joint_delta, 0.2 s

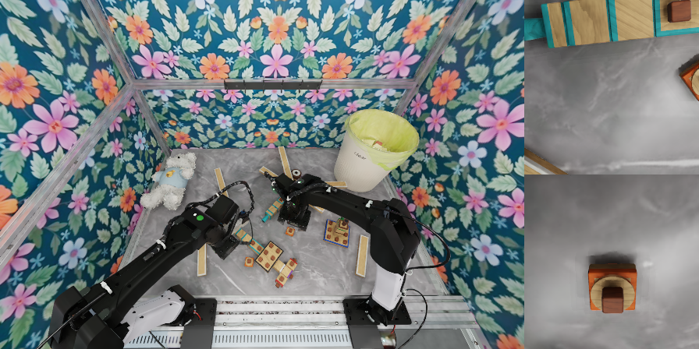R joints 42 111 89 -66 -3 64, 269 -54 85, -5 4 -100, -37 -93 -2, 58. L joints -33 68 52 -61 1 12, 189 182 126, 17 -11 -98, -71 -70 -5, 58. Camera -46 62 799, 62 0 -78, 0 -100 0

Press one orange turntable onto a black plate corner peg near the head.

R502494483509530497499 L509488507505502515501
